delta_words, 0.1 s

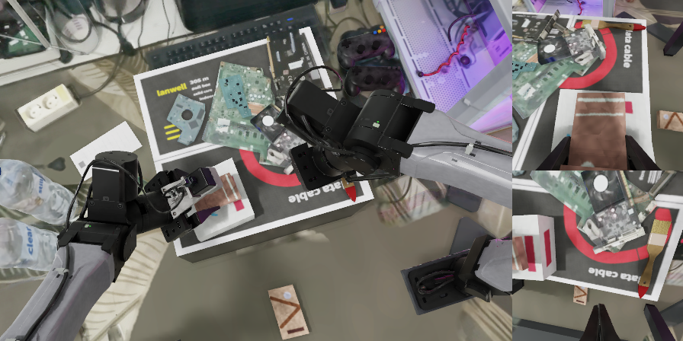R 91 690 194, -17 98 11, 90 11 42, 0. L -85 748 158, 69 63 35, 43 3 -90, 50. Camera 1038, 0 97 26, 100 0 0

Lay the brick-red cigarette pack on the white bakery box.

L right 3 up 1 near 2 tipaway 1 close 3
